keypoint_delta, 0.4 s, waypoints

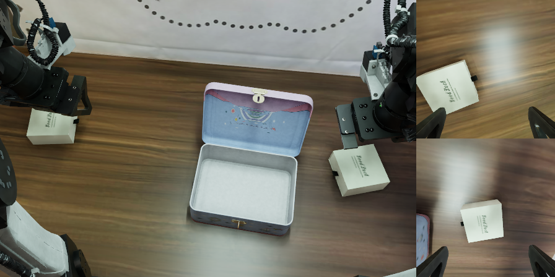R 271 587 331, 9 99 14, 99 -10 8, 93. L -253 604 405, 24 95 18, 94 -18 -28, 93. Camera 708, 0 87 49, 100 0 0

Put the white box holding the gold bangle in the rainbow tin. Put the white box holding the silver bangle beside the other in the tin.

R512543512476492450482514480 L478517539453532488431490417
